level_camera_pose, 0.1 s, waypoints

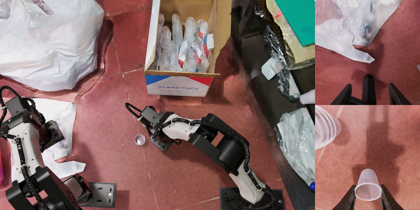R 31 1146 212, 1 100 -1, 61 0 79, 37. L -354 995 180, 0 100 1, 84 0 54, 55. Camera 1211, 0 96 30, 100 0 0
R508787303501600499561500579037 L412749295500600501584500554055

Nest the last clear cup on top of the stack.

R486769306496600503553500585034 L411749295500600501584500554054
